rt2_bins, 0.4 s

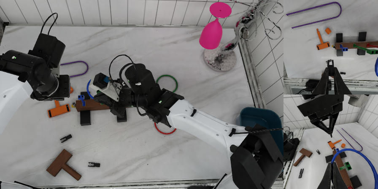R 293 98 195, 18 88 -45, 98 -21 -3, 6. L 310 220 195, 22 2 -98, 5 -100 0, 12. Camera 0 11 849, 42 -7 -90, -3 -100 6

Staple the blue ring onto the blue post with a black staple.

0 128 131 121 129 128 129 255 128 128 128 128 128 128 255
